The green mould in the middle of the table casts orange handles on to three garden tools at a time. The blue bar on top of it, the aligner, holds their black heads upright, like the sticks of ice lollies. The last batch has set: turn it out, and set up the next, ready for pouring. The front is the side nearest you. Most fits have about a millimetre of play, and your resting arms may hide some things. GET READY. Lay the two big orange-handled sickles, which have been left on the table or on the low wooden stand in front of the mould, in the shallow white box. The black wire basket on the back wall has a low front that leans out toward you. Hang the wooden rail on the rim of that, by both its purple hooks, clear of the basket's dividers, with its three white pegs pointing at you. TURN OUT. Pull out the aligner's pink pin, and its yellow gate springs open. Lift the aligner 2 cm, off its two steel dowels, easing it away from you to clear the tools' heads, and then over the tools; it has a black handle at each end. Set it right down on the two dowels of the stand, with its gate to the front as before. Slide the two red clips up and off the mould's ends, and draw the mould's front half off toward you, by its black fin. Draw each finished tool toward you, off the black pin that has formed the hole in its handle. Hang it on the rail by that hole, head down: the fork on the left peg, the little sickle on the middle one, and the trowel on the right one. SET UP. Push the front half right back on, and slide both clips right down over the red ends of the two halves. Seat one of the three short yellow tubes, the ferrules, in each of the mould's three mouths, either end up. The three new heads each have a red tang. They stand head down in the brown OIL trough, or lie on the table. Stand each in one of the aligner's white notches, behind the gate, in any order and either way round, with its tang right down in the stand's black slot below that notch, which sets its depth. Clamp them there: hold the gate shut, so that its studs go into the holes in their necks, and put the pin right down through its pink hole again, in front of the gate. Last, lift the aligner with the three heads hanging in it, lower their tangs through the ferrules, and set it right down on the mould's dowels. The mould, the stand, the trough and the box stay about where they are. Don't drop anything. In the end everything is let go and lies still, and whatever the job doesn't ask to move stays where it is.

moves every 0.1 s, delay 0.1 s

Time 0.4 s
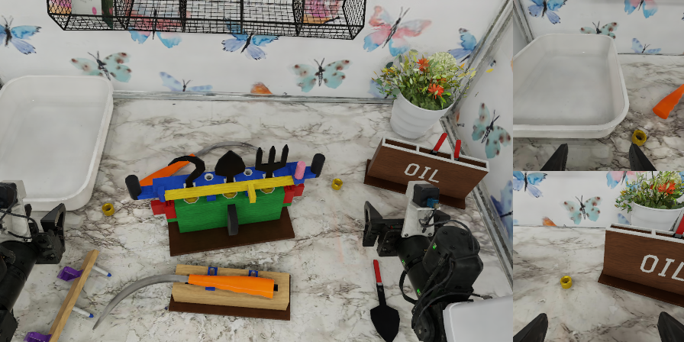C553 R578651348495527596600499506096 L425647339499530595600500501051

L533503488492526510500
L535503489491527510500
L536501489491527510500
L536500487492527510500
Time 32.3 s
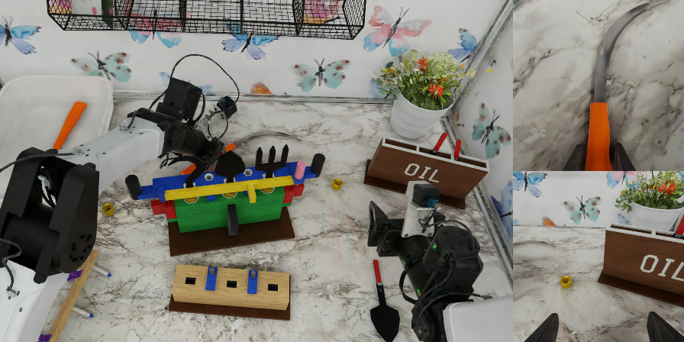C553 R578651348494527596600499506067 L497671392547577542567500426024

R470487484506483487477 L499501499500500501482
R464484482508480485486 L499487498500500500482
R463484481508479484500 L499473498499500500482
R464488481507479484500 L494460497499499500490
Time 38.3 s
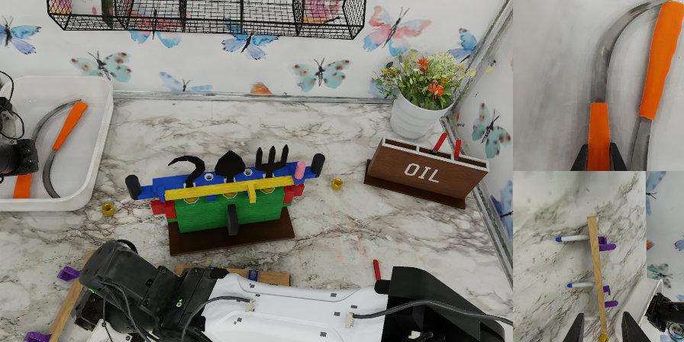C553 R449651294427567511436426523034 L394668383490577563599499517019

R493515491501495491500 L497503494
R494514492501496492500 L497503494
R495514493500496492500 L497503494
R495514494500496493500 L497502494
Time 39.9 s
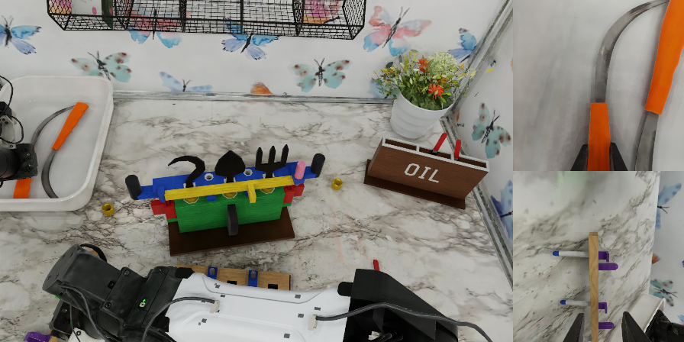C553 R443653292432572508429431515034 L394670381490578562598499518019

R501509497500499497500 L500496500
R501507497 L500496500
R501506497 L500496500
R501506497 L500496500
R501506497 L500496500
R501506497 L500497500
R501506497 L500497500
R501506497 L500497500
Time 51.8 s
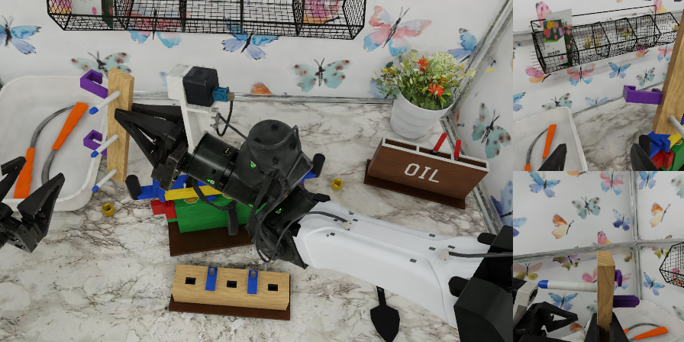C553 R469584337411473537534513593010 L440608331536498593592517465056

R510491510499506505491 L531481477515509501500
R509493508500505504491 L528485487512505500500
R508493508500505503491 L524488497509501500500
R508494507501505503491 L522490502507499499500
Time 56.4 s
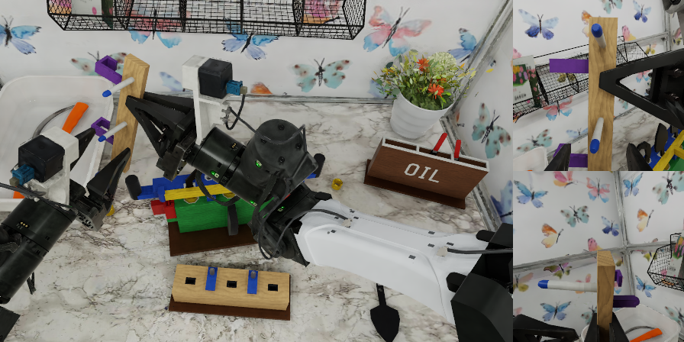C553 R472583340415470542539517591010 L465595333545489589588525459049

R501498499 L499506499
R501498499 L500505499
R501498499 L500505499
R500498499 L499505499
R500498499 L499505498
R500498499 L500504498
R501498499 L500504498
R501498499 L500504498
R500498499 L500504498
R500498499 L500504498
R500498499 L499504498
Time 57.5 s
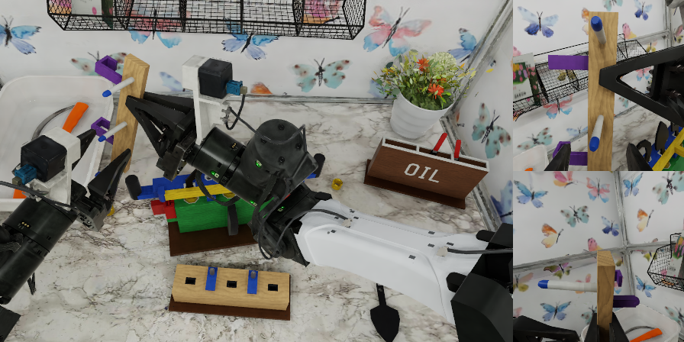C553 R472583340415470542539517591010 L465595333545490589588525459049

R501498499 L499504498
R501498499 L499504498
R500498499 L499504498
R500498498 L499504498
R500498499 L499504498
R501498499 L499504498
R501498499 L499504498
R501498499 L499504498
R501498499 L503503505
R501498499 L506501511
R500498499 L508500515
R500498499 L507493512
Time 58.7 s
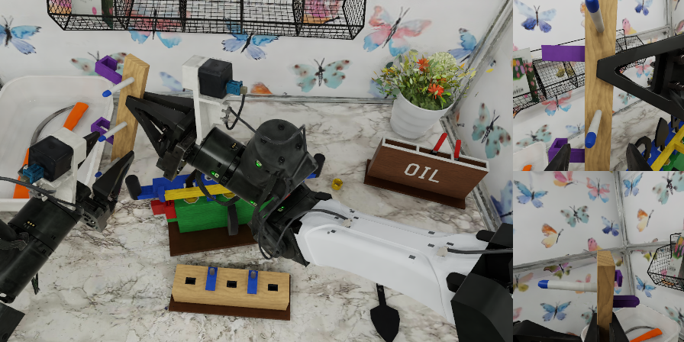C553 R472583340415470542539517591010 L466599335545493589587525458049

R500498499 L505483509505500498500
R500498499 L505478508507500497500
R500498499 L505480509506500497500
R501498499 L506483510505500498500
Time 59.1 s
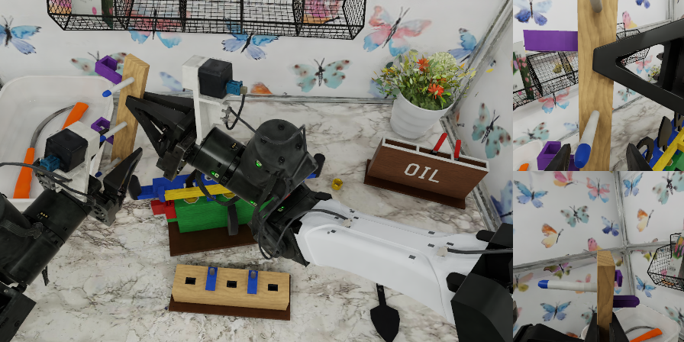C553 R472583340415470542539517591010 L468600338545495589587525458049

R501498499 L505483509505500498500
R501498499 L505482509505500498500
L504483507505500498500
L503483504505500498500
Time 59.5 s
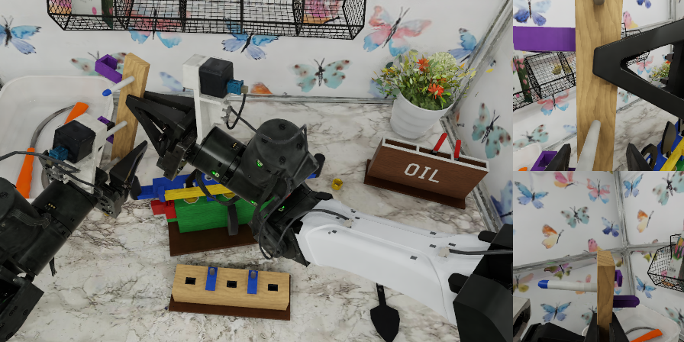C553 R472582340415469542539517591010 L469599340544494589587525458049

L502484502505500498500
L502485502504500498500
L502485502504501498500
L502485502504501498500
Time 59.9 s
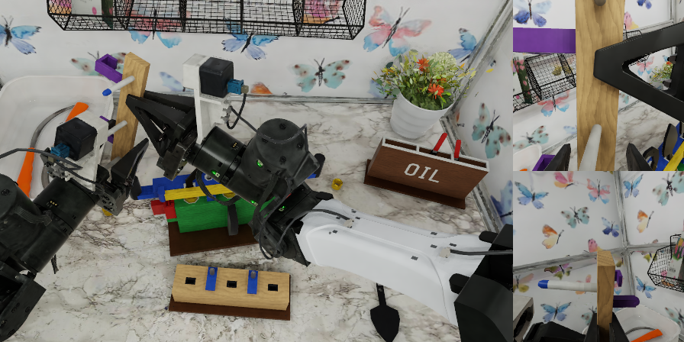C553 R472582340415469542539517591010 L469599341544494589587525458049

L502486502504501498500
L502487501504501498500
L502487501504501498500
L502487501504501498500
L502487501504501498500
L502487501504501498500
L502489501503501499500
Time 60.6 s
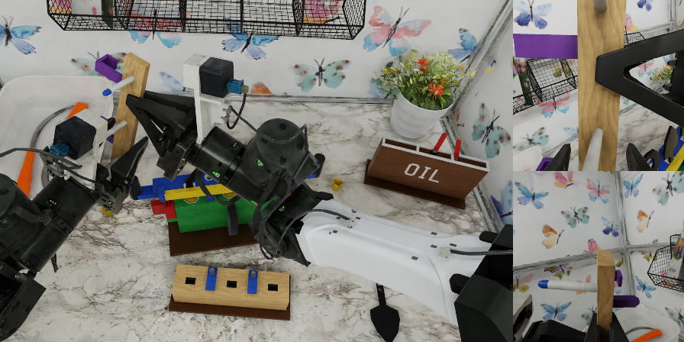C553 R472582340415469542539517591010 L469598341544493589588525459049

L502490501503500499500
L502491501
L502491501
L501491501
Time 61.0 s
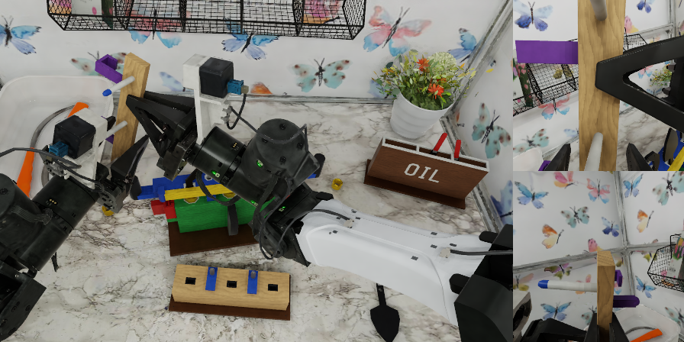C553 R472582340415469542539517591010 L469597341544492589588525459049

L501491502
L501492502
L501491502
L501491501
L501491501
L501491501
L501491501
L500491501
L500491501
L500492501
L500494501
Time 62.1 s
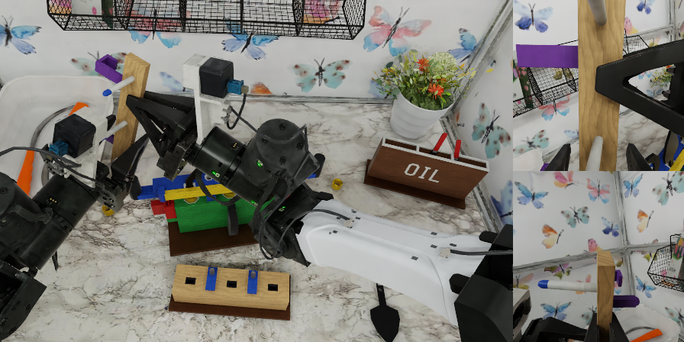C553 R472582340415469542539517591010 L469597341544492589588525459049

L500494501
L501495501
L500496501
L500497501
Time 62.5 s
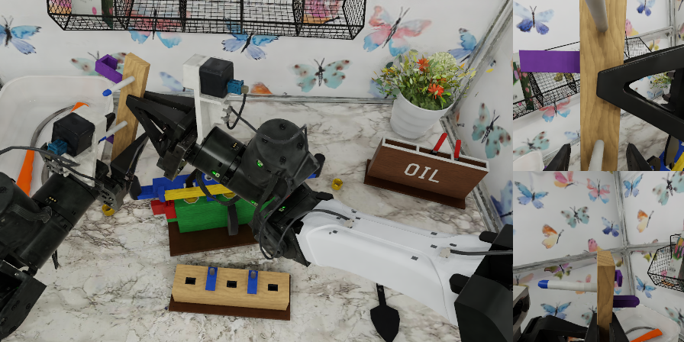C553 R472582340415469542539517591010 L469596341544491589588525459049

L500497501
L501496500500501500500
L501494499
L501495499
L501498499
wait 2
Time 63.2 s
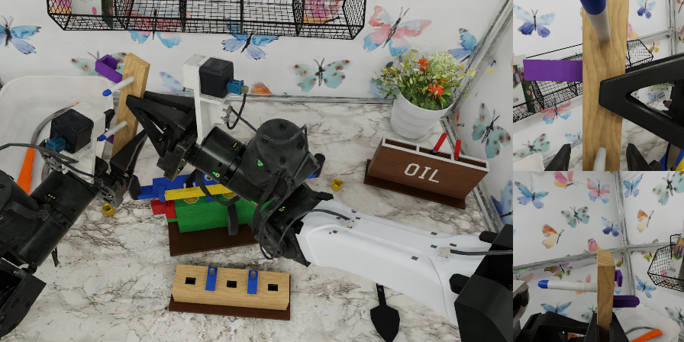C553 R472582340415469542539517591010 L469595341544490589588525459049

L500500499499501500460
L500499499500501500460
L500498499500501500471
L499498499500500500475
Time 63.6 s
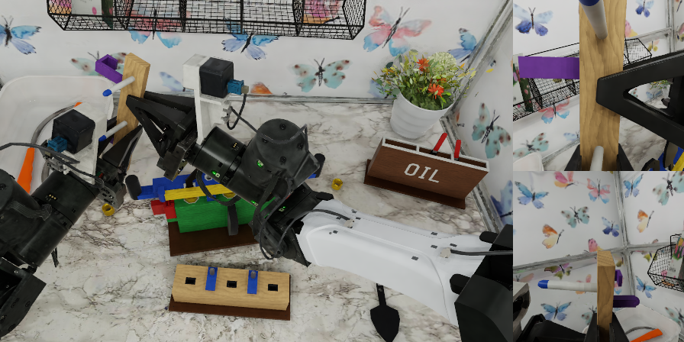C553 R472582340415469542539517591010 L470595341545491589587525458026

L499498499500500500475
L499498499500500500475
L499498499
L499498499
L500498499
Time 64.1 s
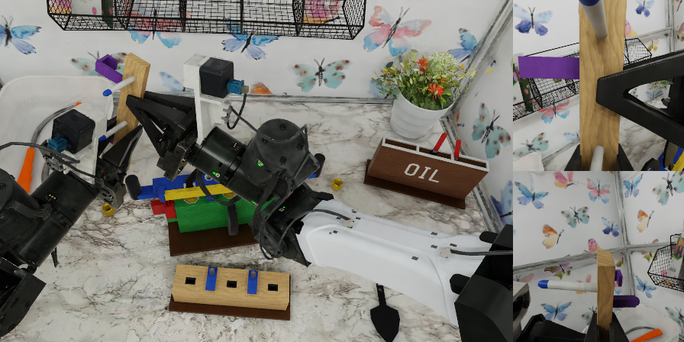C553 R472582340415469542539517591010 L470595341545491589587525458026

hold
hold
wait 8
R499500500501500500516
R499500500501500500516
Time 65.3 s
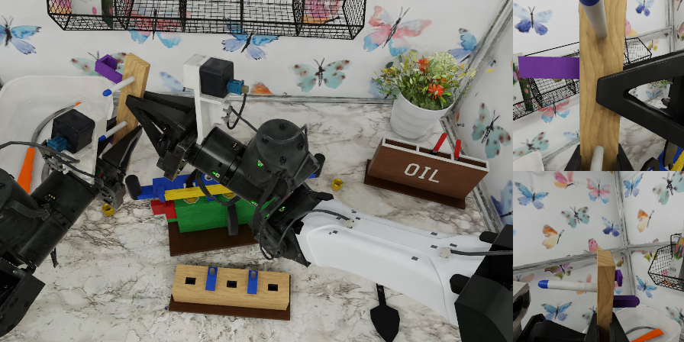C553 R472582340415469542539517591011 L470595341545491589587525458026

R500500500501500500514
hold
hold
hold
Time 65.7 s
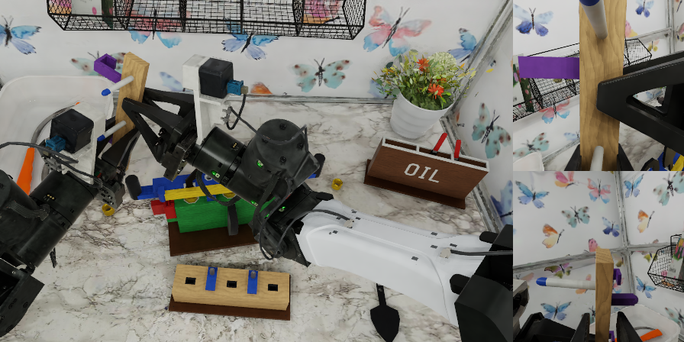C553 R472582340415469542539516591025 L470595341545491589587525458026

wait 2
R508504496
R517508492
R526512488
R531508486
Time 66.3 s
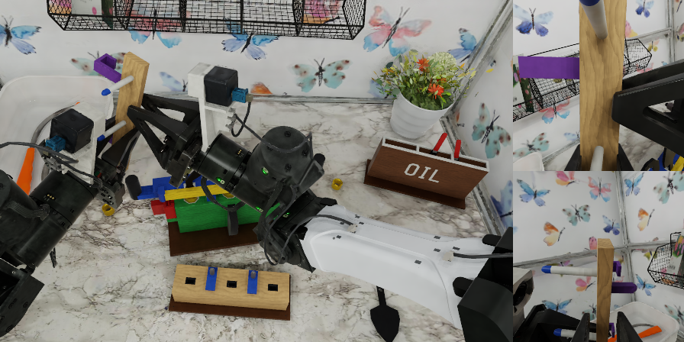C553 R474585338414470542539516591025 L470595341545491589587525458026

R531507491498502498510 L500500506500500504490
R528509497495503494510 L501500512501500509490
R530517504491505488506 L502501520500500516490
R532529509487507482500 L501506526499500522490
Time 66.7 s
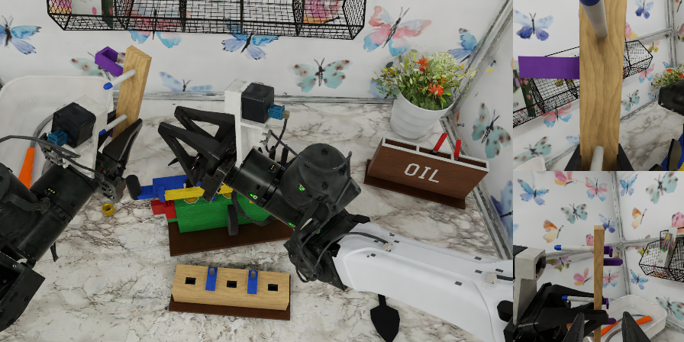C553 R485586336415472545542516590034 L470592343545490589587529459026

R521532508488505484500 L501511519497500519490
R521539509486506482500 L502514519497501521490
R523546509484506479500 L503517520496501523490
R519541507486505482500 L502515518496501519490
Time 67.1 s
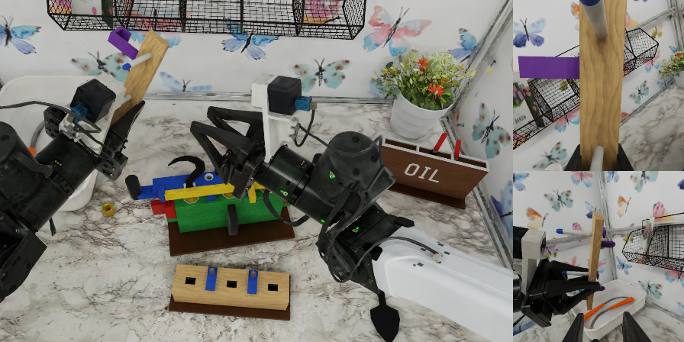C553 R494590338416486552550517585035 L470591350546497589580544460026

R525539508486506482500 L501515519496500520490
R527541507485506480500 L500516520496500522490
R522538505486505483500 L500515517496500518490
R526537506486506482500 L499515519497500520490
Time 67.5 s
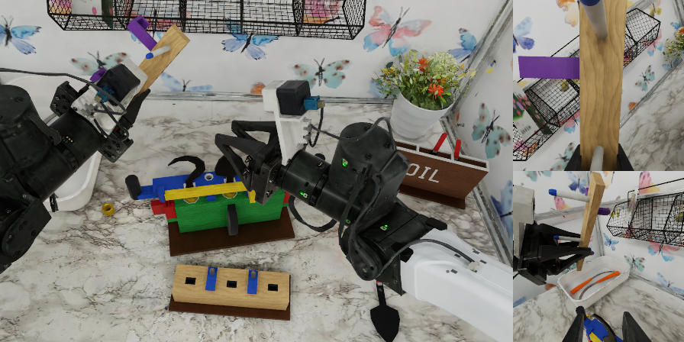C553 R502598340419506558558517580035 L471590356545505589571558461026

R528536505486506481500 L500516520496500523490
R523528505489505484500 L500514517496500518490
R528526506489507483500 L499514519496500520490
R531527506488507482500 L497517520496499522490
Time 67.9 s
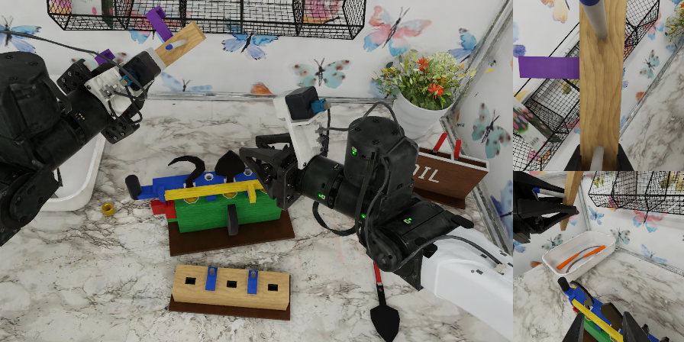C553 R509606342424525560565516575035 L472590362544513589559570461026

R525522504490506485500 L496516518496499518490
R530525506489507484500 L496517520496498520490
R532529504487508481500 L495517521496498522490
R526523504490506485500 L495515518496497518490
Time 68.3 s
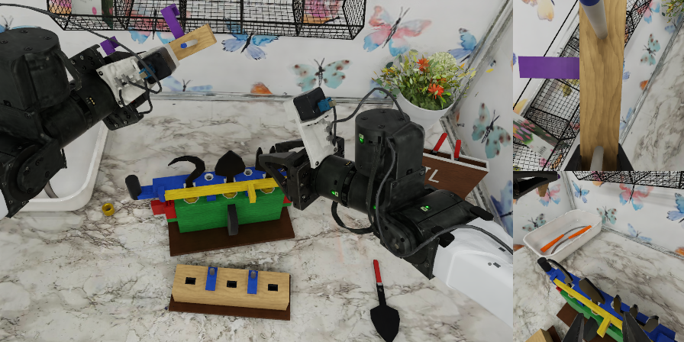C553 R517613344432540562571513569035 L473590368542520588546580460026

R531526505489507483500 L495515519496497520490
R533532505487508481500 L494517521496497523490
R527528505488507484500 L496516518496498519490
R530531505487507482500 L496517519496498520490
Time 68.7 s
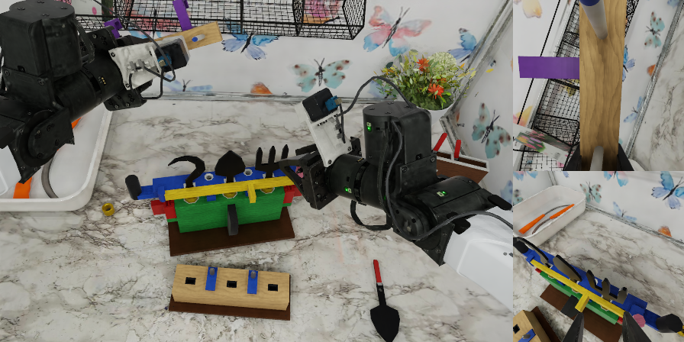C553 R526617345443554562577508564035 L472590375537526589531587462026

R534536504485507480500 L496519520495498522490
R529530504488506484500 L497516517496498518490
R519523501491504488500 L496519521496498518490
R509516498493502493500 L496524522495498517490
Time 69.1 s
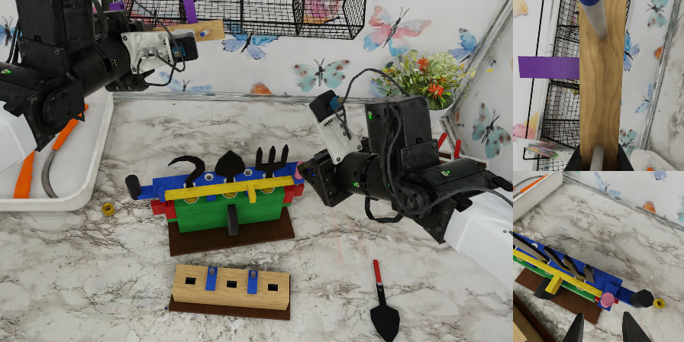C553 R534623347456566560581502558035 L472590381531531590517591463026

R505511499495501496500 L497522527495498516490
R503508501496501497500 L497522518495498512490
R502508501497501497500 L496522513495499509490
R502507501497501497500 L496521511495499506490
